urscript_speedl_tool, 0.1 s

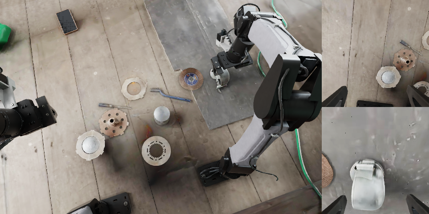R 259 636 358, 1 100 0, 95 -1 31, 90. L -321 450 104, -12 96 26, 90 -1 44, 92. Camera 688, 0 95 30, 100 0 0

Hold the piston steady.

speedl(in_tool([-0.007, -0.012, -0.129, -0.07, 0.08, 0.03]), a=5) # right
rq_move(1) # right
speedl(in_tool([-0.012, 0.014, 0.067, 0.08, -0.27, -0.22]), a=5) # left
rq_move(0) # left
